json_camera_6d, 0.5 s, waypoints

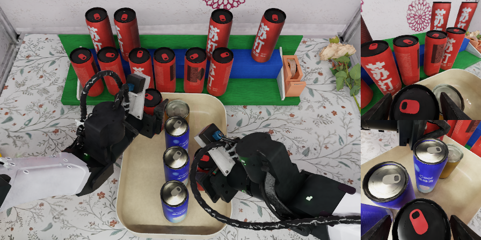R 57 92 611, -58 -12 80, 67 -64 39, 76. L -69 -52 683, 43 -62 66, 90 38 -23, 66. Camera 700, 1 -52 -86
{"right": {"position": [0.057, 0.092, 0.611], "rotation": [-0.464, -0.762, -0.452, 0.669, -0.636, 0.386], "gripper": 0.076}, "left": {"position": [-0.069, -0.052, 0.683], "rotation": [0.109, -0.687, -0.719, 0.896, 0.381, -0.228], "gripper": 0.066}}

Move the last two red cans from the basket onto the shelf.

{"right": {"position": [0.057, 0.094, 0.617], "rotation": [-0.475, -0.761, -0.441, 0.664, -0.639, 0.387], "gripper": 0.076}, "left": {"position": [-0.071, -0.040, 0.696], "rotation": [0.126, -0.704, -0.699, 0.896, 0.383, -0.225], "gripper": 0.066}}
